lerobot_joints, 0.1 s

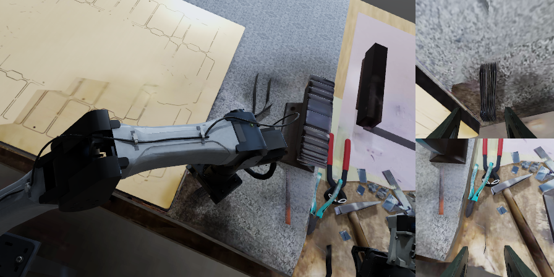R joints -54 57 40 -54 -29 -53, 186 -427 121, 56 5 -83, 7 -100 -1, 45. L joints -58 142 128 -80 0 -23, 249 -81 42, -3 6 -100, -57 -82 -3, 54. Camera 1 -7 726, 47 -6 -88, 25 -95 20
{"right_j1.pos": -53.6, "right_j2.pos": 57.2, "right_j3.pos": 40.5, "right_j4.pos": -53.5, "right_j5.pos": -28.7, "right_j6.pos": -52.8, "right_grip.pos": 48, "left_j1.pos": -57.5, "left_j2.pos": 142.0, "left_j3.pos": 128.1, "left_j4.pos": -80.1, "left_j5.pos": -0.2, "left_j6.pos": -23.0, "left_grip.pos": 59}

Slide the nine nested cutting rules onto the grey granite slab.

{"right_j1.pos": -53.6, "right_j2.pos": 57.2, "right_j3.pos": 40.5, "right_j4.pos": -53.5, "right_j5.pos": -28.7, "right_j6.pos": -52.8, "right_grip.pos": 49, "left_j1.pos": -57.5, "left_j2.pos": 129.0, "left_j3.pos": 118.2, "left_j4.pos": -80.3, "left_j5.pos": -0.2, "left_j6.pos": -22.9, "left_grip.pos": 60}
